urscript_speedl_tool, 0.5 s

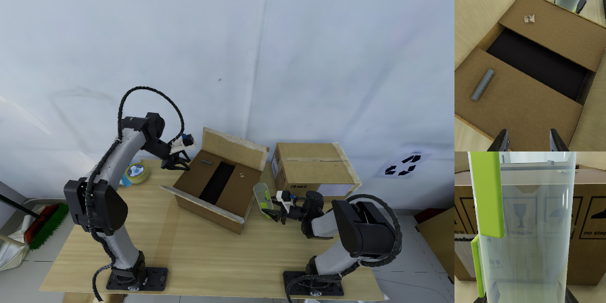R 180 721 364, -92 16 36, 37 2 93, 53. L -140 562 447, 69 72 2, 9 -6 -99, 39. Camera 810, 2 74 68, 100 -2 0

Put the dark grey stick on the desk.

speedl(in_tool([0.064, 0.005, -0.078, -0.27, -0.34, -0.12]), a=5) # right
rq_move(150) # right
speedl(in_tool([0.035, -0.091, 0.076, -0.04, -0.10, 0.12]), a=5) # left
rq_move(146) # left
